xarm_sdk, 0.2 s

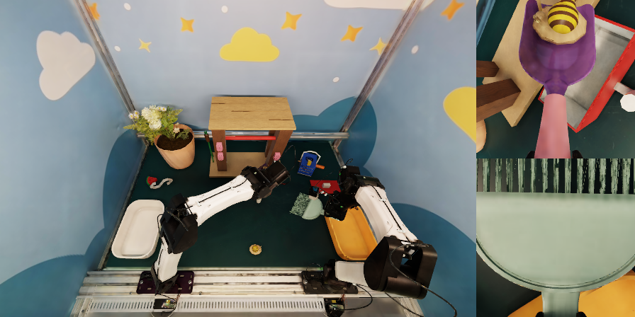R 231 -330 134, 8 9 -99, 82 -57 1, 22. L 340 -33 197, 65 0 -76, -64 -53 -56, 22. Camera -105 57 884, 64 -2 -77, 0 -100 2
right.set_servo_cartesian([230.5, -329.7, 134.3, 179.3, -6.8, 55.7])
right.set_gripper_position(205)
left.set_servo_cartesian([340.5, -32.7, 197.1, -143.6, -20.0, -64.8])
left.set_gripper_position(209)

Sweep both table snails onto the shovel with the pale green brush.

right.set_servo_cartesian([230.6, -329.7, 134.4, 179.3, -6.8, 55.7])
right.set_gripper_position(45)
left.set_servo_cartesian([338.9, -19.4, 194.9, -135.9, -3.5, -70.8])
left.set_gripper_position(40)
